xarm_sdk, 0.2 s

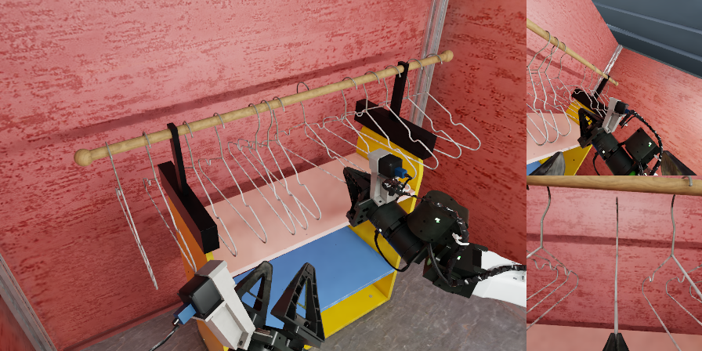R 463 -67 526, 96 4 28, 2 -100 7, 2. L 270 188 587, 56 -74 37, -79 -35 51, 70. Camera -2 351 952, 73 -37 -57, -47 -88 -3
right.set_servo_cartesian([463.3, -67.3, 526.1, 14.5, -73.4, 167.4])
right.set_gripper_position(18)
left.set_servo_cartesian([270.0, 188.2, 587.1, 53.8, -51.1, 67.0])
left.set_gripper_position(636)

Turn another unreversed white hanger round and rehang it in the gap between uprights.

right.set_servo_cartesian([443.0, -78.4, 550.3, 2.4, -68.9, 178.8])
right.set_gripper_position(0)
left.set_gripper_position(642)
